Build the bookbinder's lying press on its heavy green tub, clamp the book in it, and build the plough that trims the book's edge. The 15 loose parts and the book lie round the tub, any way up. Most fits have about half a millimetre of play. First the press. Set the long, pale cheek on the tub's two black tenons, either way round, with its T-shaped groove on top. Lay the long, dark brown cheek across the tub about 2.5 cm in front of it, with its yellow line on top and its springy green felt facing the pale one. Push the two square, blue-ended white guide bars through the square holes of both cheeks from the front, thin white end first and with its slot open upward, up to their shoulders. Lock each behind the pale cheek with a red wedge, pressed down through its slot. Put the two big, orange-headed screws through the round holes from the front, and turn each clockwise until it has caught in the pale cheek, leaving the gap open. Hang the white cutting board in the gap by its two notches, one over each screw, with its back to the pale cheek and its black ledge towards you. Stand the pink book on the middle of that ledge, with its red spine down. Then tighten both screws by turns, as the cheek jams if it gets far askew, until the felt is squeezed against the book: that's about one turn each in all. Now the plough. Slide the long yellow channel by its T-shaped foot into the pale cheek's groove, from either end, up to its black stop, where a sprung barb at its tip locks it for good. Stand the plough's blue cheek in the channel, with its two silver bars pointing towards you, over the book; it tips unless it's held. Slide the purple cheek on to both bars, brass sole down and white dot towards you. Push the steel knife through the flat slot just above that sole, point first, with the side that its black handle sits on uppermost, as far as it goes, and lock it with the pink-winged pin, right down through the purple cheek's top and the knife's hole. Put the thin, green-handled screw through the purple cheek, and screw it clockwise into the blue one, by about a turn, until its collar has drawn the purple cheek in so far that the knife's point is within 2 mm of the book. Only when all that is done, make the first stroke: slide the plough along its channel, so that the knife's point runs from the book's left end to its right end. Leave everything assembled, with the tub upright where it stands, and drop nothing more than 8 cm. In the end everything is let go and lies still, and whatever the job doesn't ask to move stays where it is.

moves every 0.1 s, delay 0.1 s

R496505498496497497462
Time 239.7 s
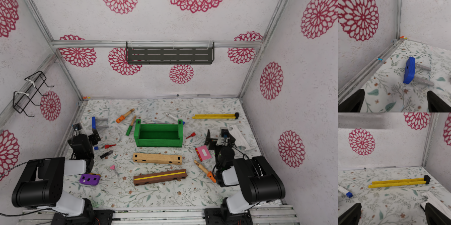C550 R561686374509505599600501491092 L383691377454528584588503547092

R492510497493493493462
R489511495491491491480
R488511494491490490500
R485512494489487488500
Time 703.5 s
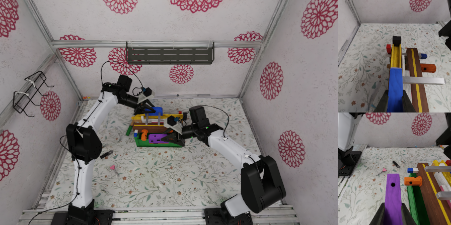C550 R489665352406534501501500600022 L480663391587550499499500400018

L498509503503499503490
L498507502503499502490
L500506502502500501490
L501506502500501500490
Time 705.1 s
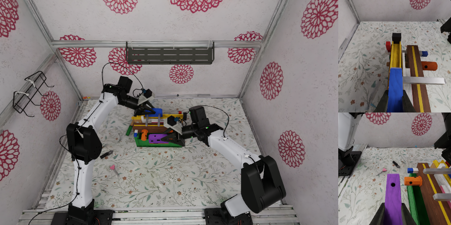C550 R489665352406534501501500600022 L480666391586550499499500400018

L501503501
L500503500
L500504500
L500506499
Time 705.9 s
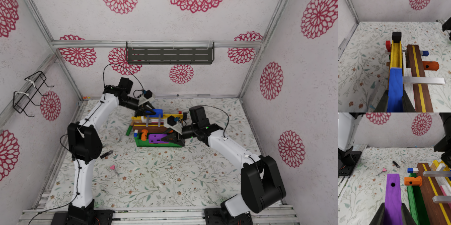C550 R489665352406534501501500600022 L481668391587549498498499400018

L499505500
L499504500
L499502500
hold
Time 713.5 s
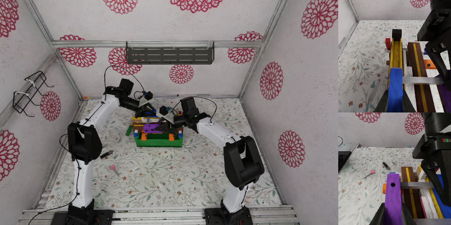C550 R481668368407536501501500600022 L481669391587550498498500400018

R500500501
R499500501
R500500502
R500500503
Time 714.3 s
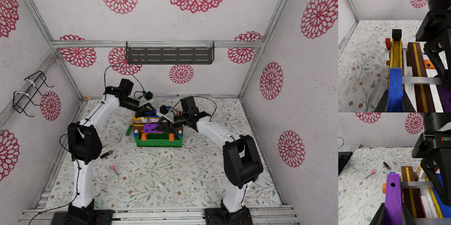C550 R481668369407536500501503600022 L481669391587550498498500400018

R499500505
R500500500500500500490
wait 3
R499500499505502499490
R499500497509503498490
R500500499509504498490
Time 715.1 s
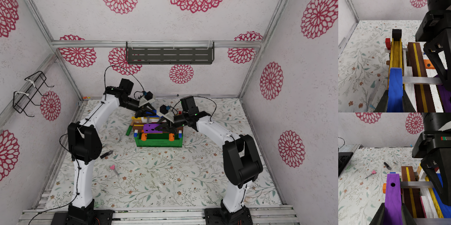C550 R481668369406535499500503600022 L481669391586550498498500400018

R503499504509505498490
R503498507506505498490
R504498510506505498490
R504497511506505498490
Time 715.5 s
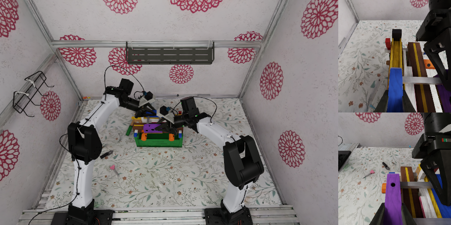C550 R481668369406535501501499600022 L481669391586550498498500400018

R503498512506505498490
R503499513506505497490
R503499514505505497490
R503500514504505497490
R503501514504505497490
R504501513504505497490
R504501514504505497490
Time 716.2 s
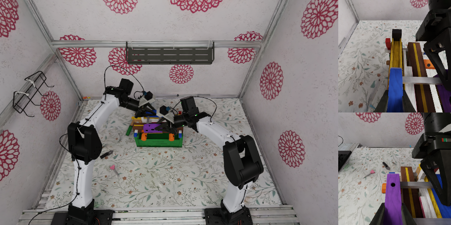C550 R481668369407536500500500600022 L481669391587550498498500400018

R503500515504504498490
R503500515504504498490
R503500516505504498490
R503499517505504498490
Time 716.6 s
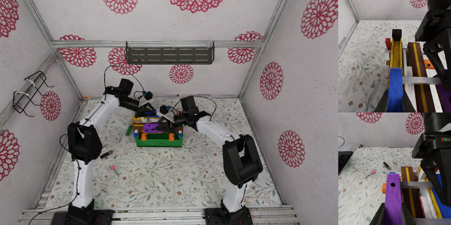C550 R481668369407536499500501600022 L481669391587550498498500400018

R503499517505504498490
R503500518506505498490
R503499519507505498490
R503499520507505498490
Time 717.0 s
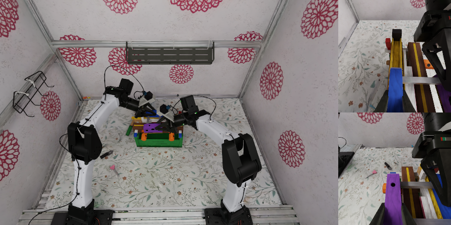C550 R481668369406535497498503600022 L481669391587550498498500400018

R503500521507505498490
R503500522507505498490
R502500522508506498490
R502500520507506498490
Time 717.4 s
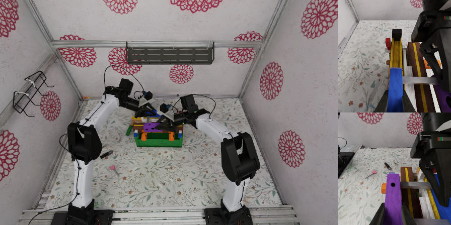C550 R481668370406535497498504600022 L480669391587550498498500400018

R502500518507506498490
R502500517507506498490
R502500517507506498490
R502500516507506498490
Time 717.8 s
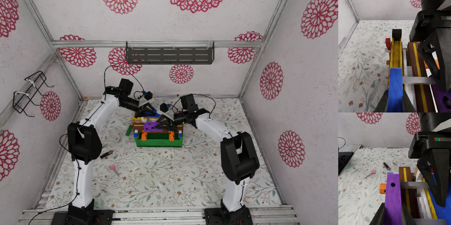C550 R481668371406535497498503600022 L480669391587550498498500400018

R502500516506506498490
R502500515506505498490
R502499515506505498490
R502500515506505498490
R502499514506505498490
R502500513505505498490
R502500513505505498490
R502499513505505498490
R502500513505505498490
R501499510506505498490
R501498507507506498490
R500498504507507498490
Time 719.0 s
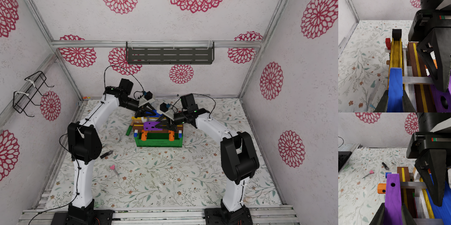C550 R481668372406535499499501600022 L480669391587550498498500400018

R500498502508507498490
R500497499507507497490
R502497498506507497490
R503497499505507497490
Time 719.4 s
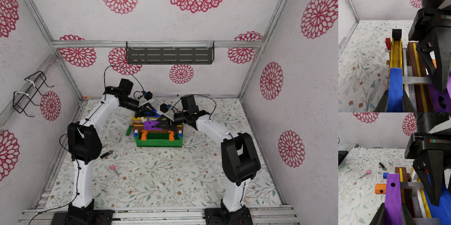C550 R481668373406534502501497600022 L480669391587550498498500400018

R504497499505507496490
R505496502505507496490
R506495505505507497490
R506495506505507497490
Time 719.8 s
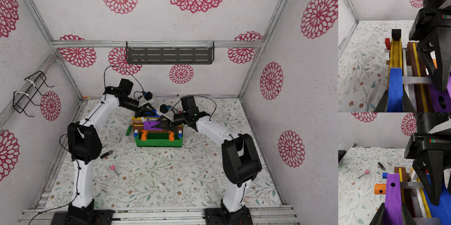C550 R481668373406535504503496600022 L480669391587550498497501400018

R506496507505506497490
R506496510505506496490
R506496511506507496490
R507497511505506496490
R507498511504506496490
R507498511504505496490
R506498512504505496490
R506498513504505497490
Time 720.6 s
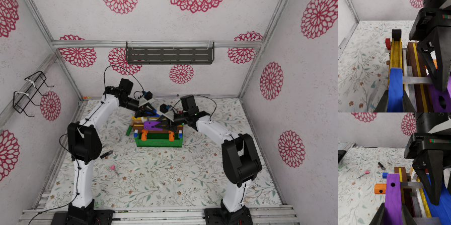C550 R481668373406535504503496600022 L480669391587550498498501400018

R505498513504504497490
R505498514505504498490
R505498514505504498490
R505499514506505498490
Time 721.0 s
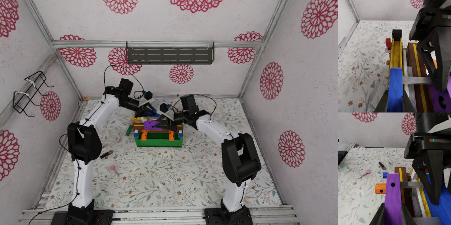C550 R481668373407535503502498600022 L480669391587550499499499400018

R505499514506505498490
R505499514506505498490
R505499514506505498490
R504499514506505498490
R504499513506505498490
R504499513506505498490
R504499513506505498490
R503499510504503498490
R501500507502502499490
R498500504
R496501501501501499490
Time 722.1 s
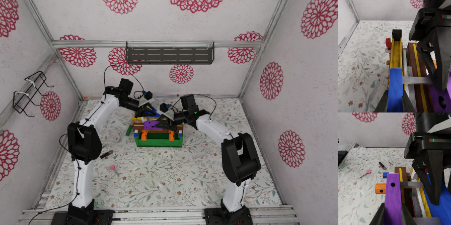C550 R481668373407536502502498600022 L480669391587550499498500400018

R499501503 L500500500501500501514
R502501505 L500500500501500501512
R501501504 L487495501500500500511
R501501502 L477487500498501496500
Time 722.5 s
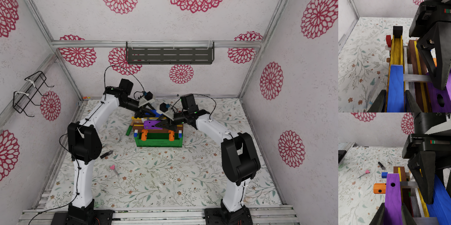C550 R481668374407536503503498600022 L480670391585552499500498400029

L471477500501500496500
L468472501504499496500
R503500503500501500490 L471481496502499497500
R505500506500502500490 L474484492502500498500
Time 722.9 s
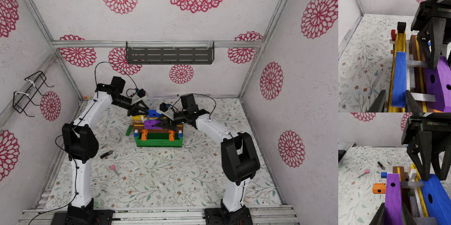C550 R481668374407536503503497600022 L470667392584554502504497400029

R505500507 L469479492505499499500
R505501507 L463476492506497499500
R504501506 L458476492507496499500
R503501505 L457477492507495499500
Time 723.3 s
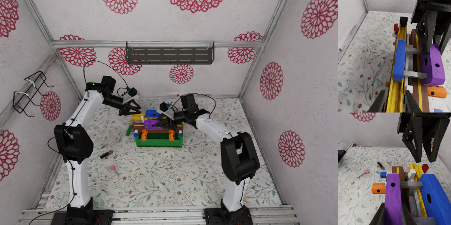C550 R481668375407536503503497600022 L459664392583555507509499400029

R501501504501501499490 L460480492507496499500
R501501504 L461485491506496500500
R502501504 L460488490506496500500
R502501504 L460490489506495500500
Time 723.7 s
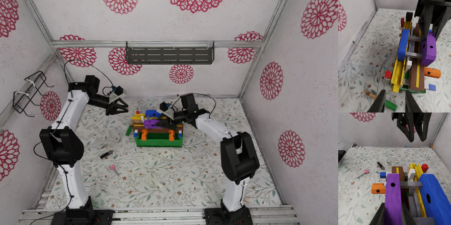C550 R481668375407536503503497600022 L444660391581557516517503402029

R501503501499500499490 L459492489507495501500
R500504498 L460494489508495501500
R499506496498499499490 L461496490509495501500
R499505497 L462502490508495501500
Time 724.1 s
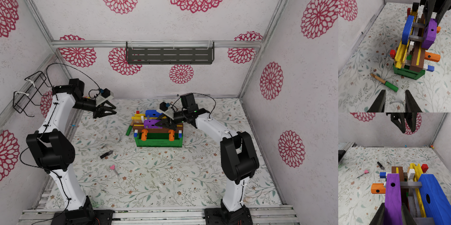C550 R481668375407536503502497600022 L430660387577559524526505404029

R500504498 L462505490508494501500
R501503498498500500490 L463508490508494501500
R501503498 L466511488507495502500
R500503498 L468513487507495502500
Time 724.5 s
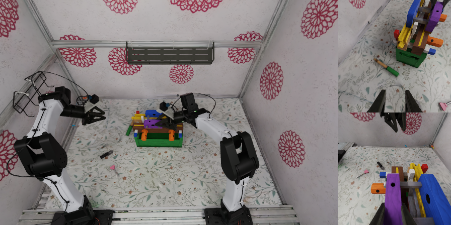C550 R481668375407536503502497600022 L416665383573561531535506407029

R500503498 L474512489507496501500
R501503498 L476515487506496501500
R500503498 L477517486506496501500
R500503498 L478519485506496501500
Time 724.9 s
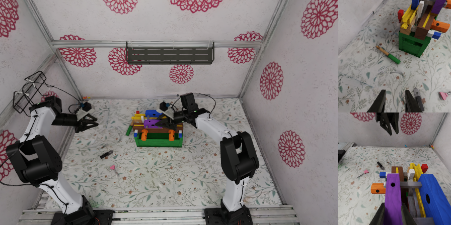C550 R481668375407536503502497600022 L407672377569562536542506409029

R500503498 L479521484506496501500
R501503498 L481523484506496501500
R501503498 L482525483505496501500
R500503498 L488514490506498501500
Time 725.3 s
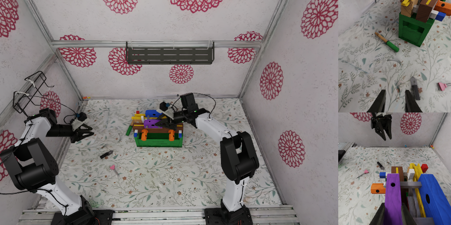C550 R481668375407536503503498600022 L400682370566564539549503413029

R500503498 L491515490506498501500
R500502498 L492518487506497501500
R500502498 L493523482505496500500
R500502498 L492525480505496500500
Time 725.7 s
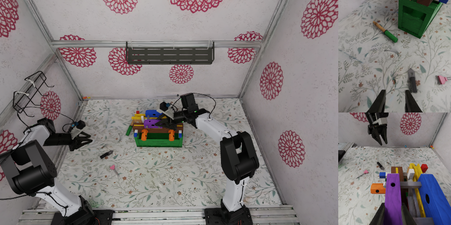C550 R481668375407536503503497600022 L397690364564565541553502415029

R500502498 L493526481505496501500
R500502498 L496519485506497501500
R500502498 L498517487506498501500
R500502498 L499513490506498501500
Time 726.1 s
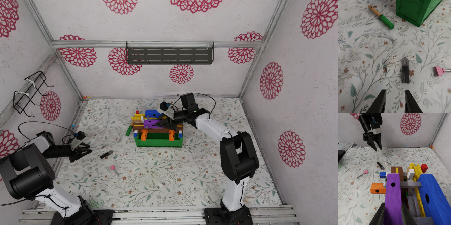C550 R481668375407536503503497600022 L395700356562566543558499418029

R500502498 L500513489506498501500
R500502498 L500510491505499501500
R500502498 L502507494505500500500
R500502498 L503504496505500500500
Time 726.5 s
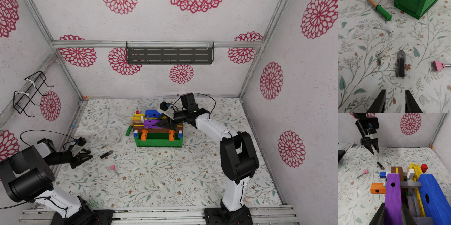C550 R481668375407536503503497600022 L395706351560566544560499420029

R500502498 L505503495504500499500
R500502498 L505501495504500498500
R500502498 L504500497504500498500
R500502498 L505501496504500498500
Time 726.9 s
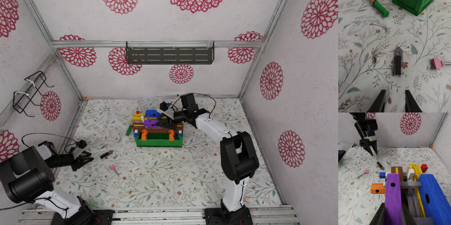C550 R481668375407536503503497600022 L396708349560566544561498421029

R500502498 L505501496504501498500
R501502498 L504499498504501498500
R500502498 L503497500504501499500
R500502498 L503496501504501499500
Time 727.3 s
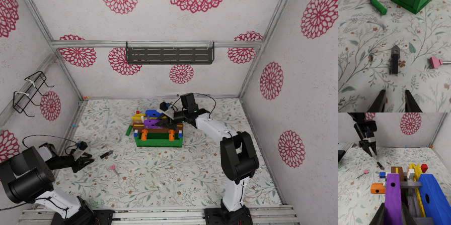C550 R481668375407536503503497600022 L397709348560566544561497421029

R500502498 L503496501504500499500
R501502498 L503496501504500499500
R501502498 L503496501504500498500
R500502498 L503496501504500498500
R500502498 L502497502503501498500
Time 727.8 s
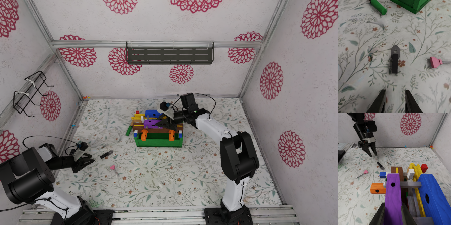C550 R481668375407535503503497600022 L397709347560567544561498421029

R500501498 L502496502503500498500
R500502498 L501496502503500498500
R500501498 L501497502
R500501498
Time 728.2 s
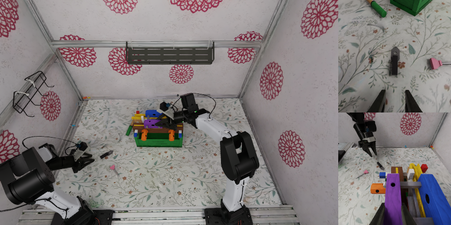C550 R481668375407535503503497600022 L397709348561565546561499420029

R500501499
R500501499
hold
hold
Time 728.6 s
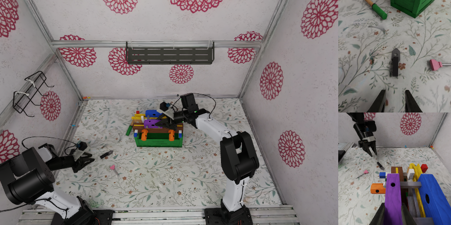C550 R481668375407535503503497600022 L397708348561564547561500421029

L510509508500500498500
L517515514500500496500
L518516516500499495500
L516518516499498496500
L511518515498497498500
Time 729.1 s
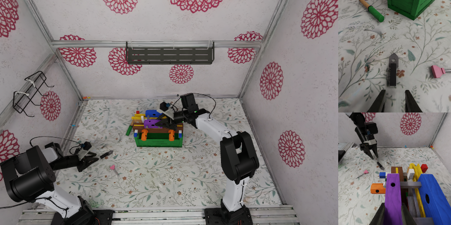C550 R481668375407535503503497600022 L402711351563562547559500420029

L509515512498498499500
L507514511498498499500
L505514509498498500500
L506515507497498500500
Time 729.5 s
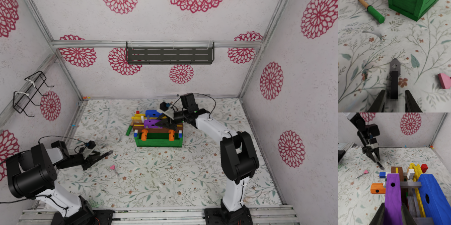C550 R481668375407535503503497600022 L405714354563561547560500420029

L504513504497498500500
L503513503496498500500
L503514502495499501500
L504514502495499501500
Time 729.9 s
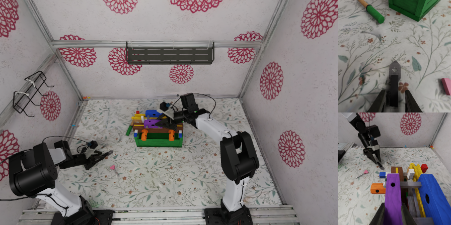C550 R481668375407535503503497600022 L407716355563561548560500420029

L501512502497499502500
L497509502499498503500
L496508501498499503500
L496508501498499503500
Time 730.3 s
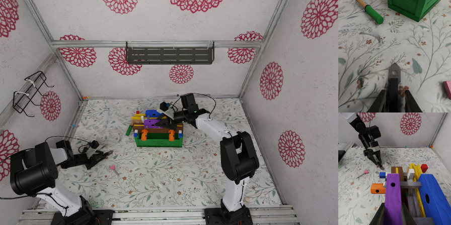C550 R481668375407535503503497600022 L408716356563561548560501420029

L496508501497499502500
L496507501497499502500
L496507501497499502500
L496507501497499502500
L496507501497499502500
L497505502
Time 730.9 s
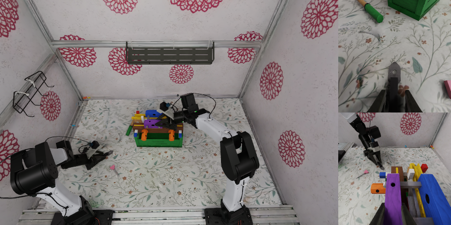C550 R481668375407536503503498600022 L408717355563562547560500420029

L497502502
L498501502
hold
hold
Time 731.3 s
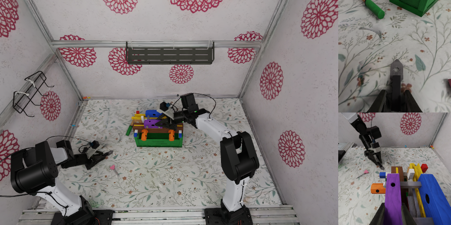C550 R481668375407536503503498600022 L407718356562563547560500420029

hold
hold
hold
L501499500501500500470
L501499500501500500470
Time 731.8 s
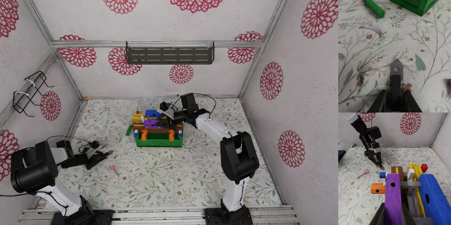C550 R481668375407536503503498600022 L407719356562563547561500420020

L501499500501500500489
L501499499500500500489
L501499499500500500489
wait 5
L499483500499499501490
L497466502498498501490
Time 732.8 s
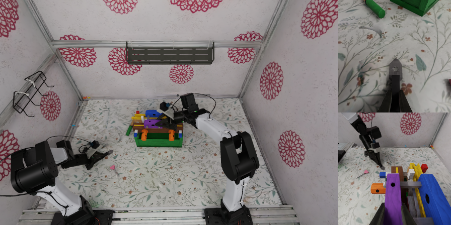C550 R481668375407536503503498600022 L407718356561563547561500421012

L501446505495498502490
L505435509491498503490
L515433505485497504490
L521436498479495505490
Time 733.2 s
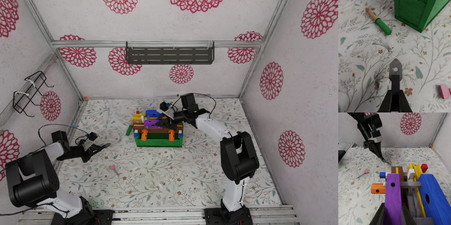C550 R481668375407536503503498600022 L407701360558566548561503421012

L527445490474492507490
L530451486472489510490
L530463483474485513490
L528470483476481515490
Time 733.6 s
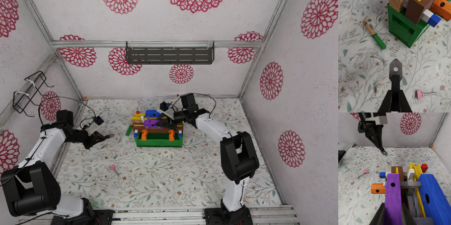C550 R481668375407536503503498600022 L418681362552578536562495422011

L525476486482477517490
L523477493487474518490
L524480498494472518490
L524481504499470518490
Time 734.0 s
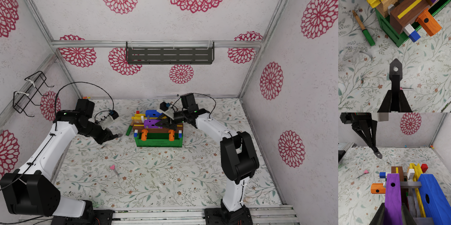C550 R481668375407536503503498600022 L432673358535590527572493432011

L511487506501475513490
L510486511506475510490
L513486514509474508490
L518485515511478507490
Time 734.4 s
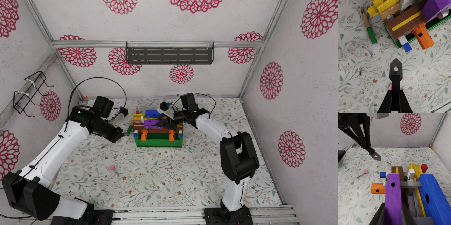C550 R481668375407536503503498600022 L441669357518593532584502446012

L525481514514478503490
L525480515517476501490
L521481516517478500490
L526485511519479498490
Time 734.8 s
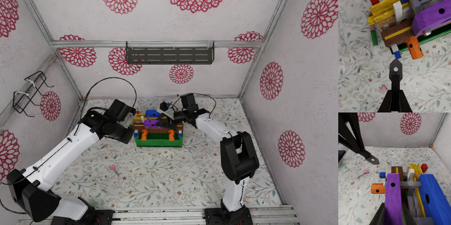C550 R481668375407536503503498600022 L451666355509590542591510460012

L527490507520477496490
L531495502522477493490
L531499499523477490490
L525506502523478487490
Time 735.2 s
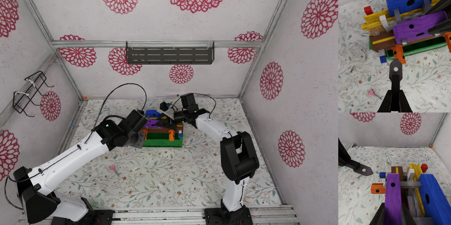C550 R481668375407536503503498600022 L463666352505584555596512474012

L521506505523480485490
L513500510520484487490
L512496516517487488490
L512495520515490490490
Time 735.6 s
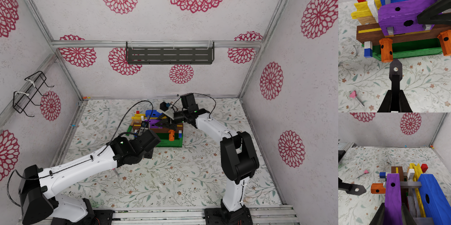C550 R481668375407536503503498600022 L470674348503576565599507487012

L511499518513493492490
L511503515511495495490
L509504514509496497490
L507501514508496498490
